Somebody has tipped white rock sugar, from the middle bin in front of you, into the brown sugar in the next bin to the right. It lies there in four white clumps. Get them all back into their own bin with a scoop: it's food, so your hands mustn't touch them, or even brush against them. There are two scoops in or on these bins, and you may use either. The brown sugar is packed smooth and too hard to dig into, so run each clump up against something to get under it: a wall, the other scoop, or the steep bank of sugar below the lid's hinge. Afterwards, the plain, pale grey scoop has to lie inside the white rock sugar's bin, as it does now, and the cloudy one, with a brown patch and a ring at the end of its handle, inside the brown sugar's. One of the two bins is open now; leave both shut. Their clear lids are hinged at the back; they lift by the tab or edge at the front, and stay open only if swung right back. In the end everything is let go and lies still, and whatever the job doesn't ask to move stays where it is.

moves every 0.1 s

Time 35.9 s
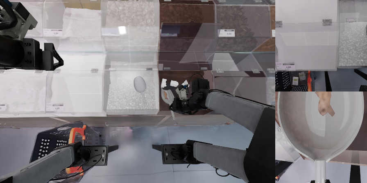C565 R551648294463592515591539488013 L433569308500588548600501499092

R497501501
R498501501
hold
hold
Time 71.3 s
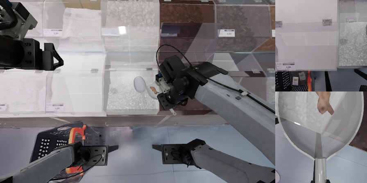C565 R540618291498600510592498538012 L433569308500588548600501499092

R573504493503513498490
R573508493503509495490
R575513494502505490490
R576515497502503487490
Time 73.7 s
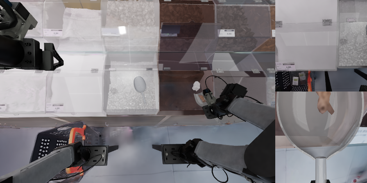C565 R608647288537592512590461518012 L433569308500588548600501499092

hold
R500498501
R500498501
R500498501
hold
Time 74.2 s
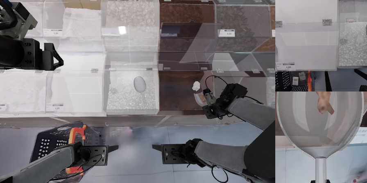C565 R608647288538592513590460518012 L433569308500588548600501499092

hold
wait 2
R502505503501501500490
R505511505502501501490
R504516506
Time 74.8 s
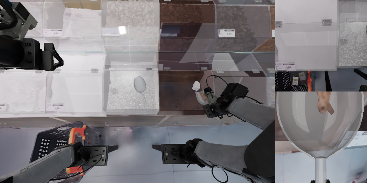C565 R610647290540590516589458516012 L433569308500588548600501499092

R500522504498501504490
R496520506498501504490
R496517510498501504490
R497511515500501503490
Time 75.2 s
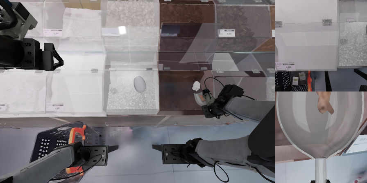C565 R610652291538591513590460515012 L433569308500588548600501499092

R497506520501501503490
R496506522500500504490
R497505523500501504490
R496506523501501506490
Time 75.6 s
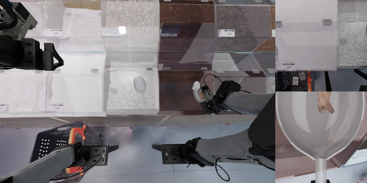C565 R610653296537592514591461515012 L433569308500588548600501499092

R494507522502502507490
R492508521503503513490
R490508521504504518490
R491507522506505522490
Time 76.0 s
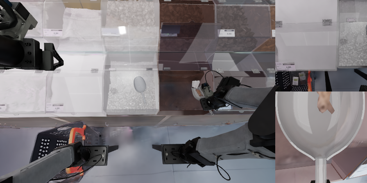C565 R609654301527595515595472512012 L433569308500588548600501499092

R492506523507506525490
R494505524508506523490
R494503527508506521490
R494500529508505519490
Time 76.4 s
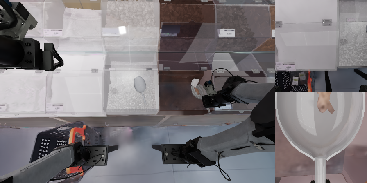C565 R608656305508598517599491505012 L433569308500588548600501499092

R495498531508504517490
R498498528507504514490
R499499526506503511490
R499499521506502508490
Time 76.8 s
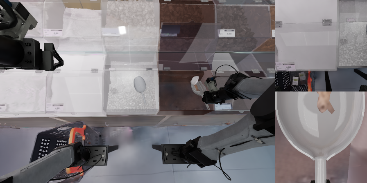C565 R607655311498598521600501502012 L433569308500588548600501499092

R499499515504502506490
R499500511503501505490
R500500511503501504490
R500500511503501504490
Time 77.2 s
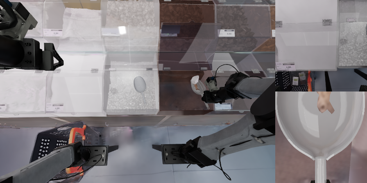C565 R607655312497597522600503502012 L433569308500588548600501499092

R500500510503501504490
R500500508502501503490
R500500505
R500500502
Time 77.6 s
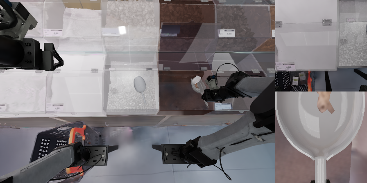C565 R607655314495597525600505501012 L433569308500588548600501499092

hold
hold
R502502504507499498490
R505503507514498495490
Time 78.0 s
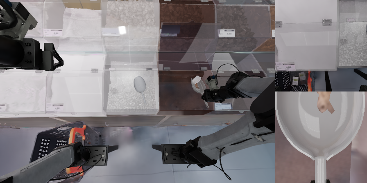C565 R608655314494597525600506501012 L433569308500588548600501499092

R502503506519497495490
R498496507521497496490
R493486500521497497490
R489477494521497498490
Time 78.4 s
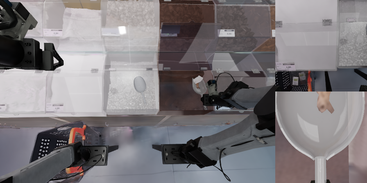C565 R609659313500590545600500500012 L433569308500588548600501499092

R477469482518494500490
R467471468513492502490
R453471466508486502490
R445470468506482501490
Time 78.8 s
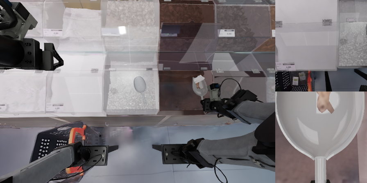C565 R599649304494584555600503506012 L433569308500588548600501499092

R435469475504480499490
R429470480503480498490
R424474486502480497490
R424478488501483497490
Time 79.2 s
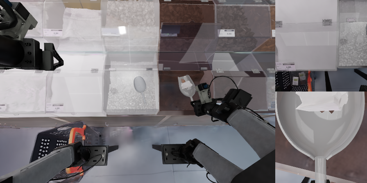C565 R576638300482582555596501529012 L433569308500588548600501499092

R425485489499484497490
R429490489498486497490
R433500487497485497490
R437507485496484496490
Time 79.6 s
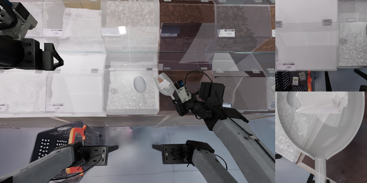C565 R552631300471581551586499551012 L433569308500588548600501499092

R442518485495482494490
R445525487495481493490
R452537487490483488490
R456543487487485484490
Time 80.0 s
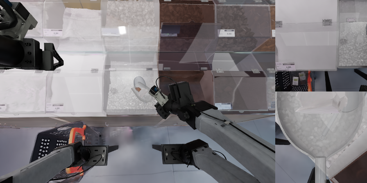C565 R529638295462586535569501573012 L433569308500588548600501499092

R468535493484491476490
R476524500483495471490
R483504509484499468490
R486492515485500467490
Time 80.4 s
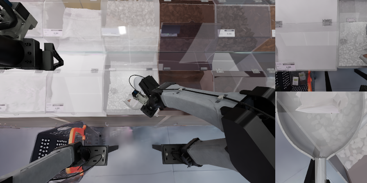C565 R517647292490599500560506580012 L433569308500588548600501499092

R485483521489500471490
R483484524492499475490
R487486522498499484490
R491489518502498490490
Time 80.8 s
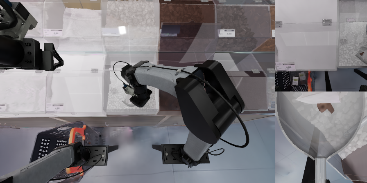C565 R511642298512598484561505579012 L433569308500588548600501499092

R499493509503498493490
R502497505503497495490
R504500502503497495490
R505501500502497495490
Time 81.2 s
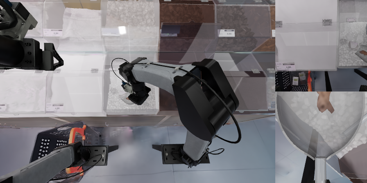C565 R510640300513598485561504579012 L433569308500588548600501499092

R505501500502497495490
R505501500502497495490
R504500500502498496490
R503500500501499497490
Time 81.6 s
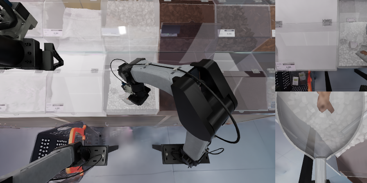C565 R510640299516598487560501580012 L433569308500588548600501499092

R503500500
hold
hold
hold
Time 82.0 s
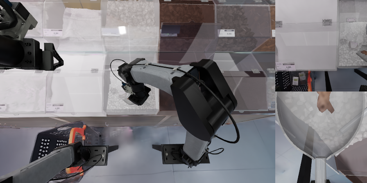C565 R511640300518598487559500580012 L433569308500588548600501499092

hold
R502493497 L500500500500500500483
R505486495 L500500500500500500483
R508475494502503504490 L500500500500500500491
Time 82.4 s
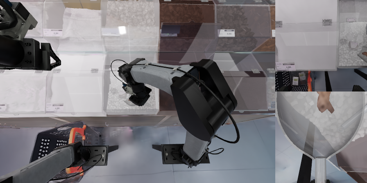C565 R512640298520597485560500580012 L433569308500588548600501499076

R510466496506505507490
R520458492511512513490
R531459485514517516490
R546466482514526516490 L501508508503503495500
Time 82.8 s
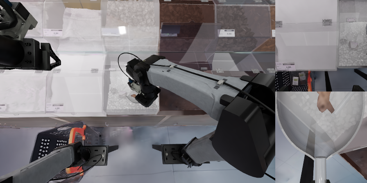C565 R520627295508600496568497573012 L432569308500587549600500499076

R553472482514530514490 L501516515506505490500
R557483486512534511490 L503526520507508484500
R557490490512535510490 L507528520508511481500
R553503496512537508490 L512535529512516474500
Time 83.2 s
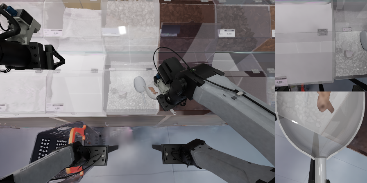C565 R539620291499599511590496543012 L430577317513582556599488494076

R550511500513538507490 L515542538515520468500
R547521505513540505490 L519551545516522463500
R546526508513541504490 L523552548516524460500
R545530514512543502490 L527547546516523461500
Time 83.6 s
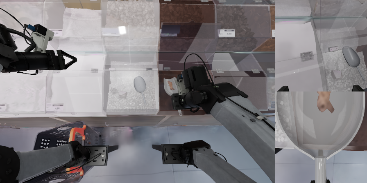C565 R552625294500596527600498507012 L431593332542565564591466475076

R545533518512544500490 L527541545515521463500
R544538523511544499490 L528536543511518466500
R544543524508544498490 L529534542507516469500
R541545522505541497490 L533532541502513474500
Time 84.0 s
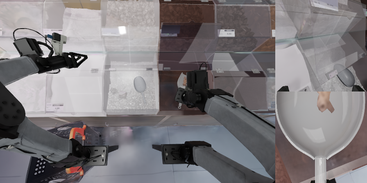C565 R566638308516590539591501459012 L436610353569534563571450450076

R539543521504538496490 L533529542499510479500
R534541517503532495490 L534518536496506485500
R532538517503528495490 L534509530495503489500
R526533516504521495490 L528502521495502493500
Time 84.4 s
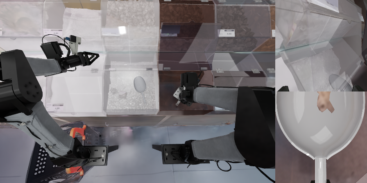C565 R574654314530589533576499434012 L448617364578524558560442444076

R521530516505516496490 L520501516495500495500
R515526507503510497490 L509502511496499497500
R511524501501507498490 L503502508498498498500
R509517498500505498490 L500501507
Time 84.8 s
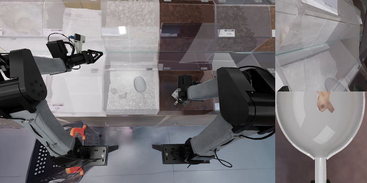C565 R576663317534588532570499428012 L451617366578524558558439446076

R508513496499503498490 L501502505
R508506498500503498490 L501503504
R507502498501502498490 L501503504
R506501497 L501502504
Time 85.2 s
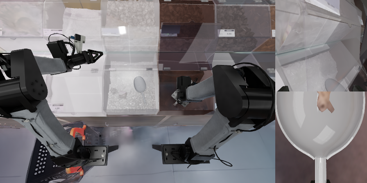C565 R577666317536588531569498428012 L451618367578524558558438447076

R506501497 L501499503
R506501496 L500498502
R506501496 L500498501
R505501496
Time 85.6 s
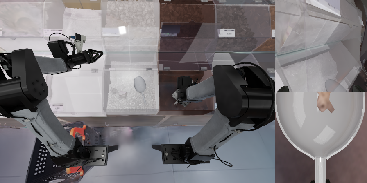C565 R578666317536588532568498427012 L451618368578524558558438447076

R503501495
R502501495
R502501496
R501500497
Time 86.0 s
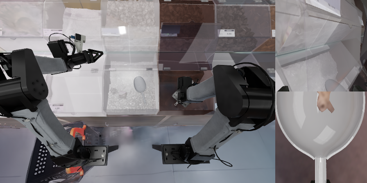C565 R578666317537588531568498426012 L451618368578524558558438447076

R500500498
hold
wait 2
R500500499499500500540 L505502505
R499500499499500500540 L510503509
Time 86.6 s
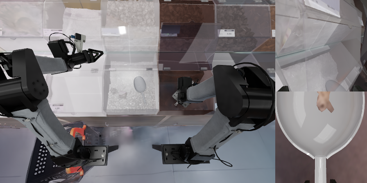C565 R578666316537588531568497426038 L452617369578523558558439446076

R499500500500500500540 L514506512
R500499502500500500529 L515510513
R500499502500500500521 L514510513497499499500
R500499502501500500507 L513510513497499499500
